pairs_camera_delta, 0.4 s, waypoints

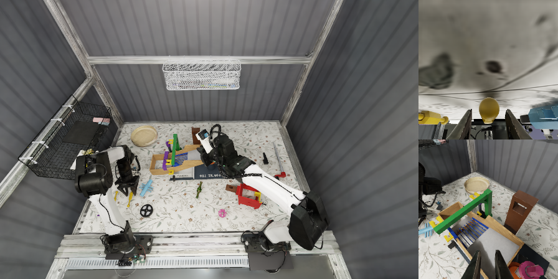R -41 41 782, -65 -23 73, 70 -55 45, 16. L -412 284 901, 4 94 34, 100 -5 1, 36. Camera 894, -1 -63 -78

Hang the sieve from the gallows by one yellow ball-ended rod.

R: position x=+0 y=+0 z=+0 rotation rx=-0.1 ry=+0.0 rz=+0.0 grip=-1 | L: position x=-1 y=+2 z=+0 rotation rx=+1.1 ry=+0.3 rz=+0.4 grip=+1
